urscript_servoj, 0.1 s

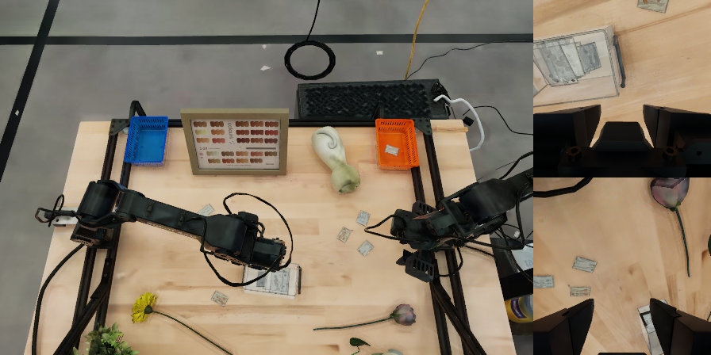R joints 24 46 45 -68 -1 45, -71 -308 165, -15 31 -94, -92 30 24, 49. L joints -10 119 97 -67 -9 -86, -65 60 105, 14 -6 -99, 27 96 -2, 45. Camera -275 -10 1047, 40 2 -91, 1 -100 -1
servoj([0.4268, 0.8073, 0.7937, -1.1884, -0.0175, 0.7807]) # right
rq_move(98) # right
servoj([-0.1798, 2.0769, 1.7005, -1.1646, -0.1541, -1.5009]) # left
rq_move(113) # left

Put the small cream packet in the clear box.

rq_move(100) # right
servoj([-0.1706, 2.0188, 1.6137, -1.1176, -0.1839, -1.4533]) # left
rq_move(109) # left
